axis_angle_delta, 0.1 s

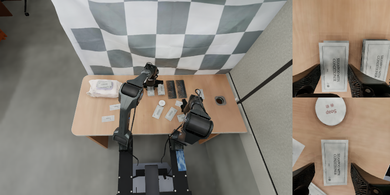R 162 -228 25, 0 1 -100, -97 -22 0, 61. L 366 -4 32, 1 -2 -100, 5 -100 2, 46. Camera -174 29 940, 46 0 -89, -1 -100 0

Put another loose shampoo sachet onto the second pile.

right position: -0.2 -0.1 -1.1; rotation: 0.32 0.83 0.45 0.7; gripper: 6.1
left position: 0.0 -0.1 -1.3; rotation: 0.20 0.67 0.72 0.8; gripper: 3.6
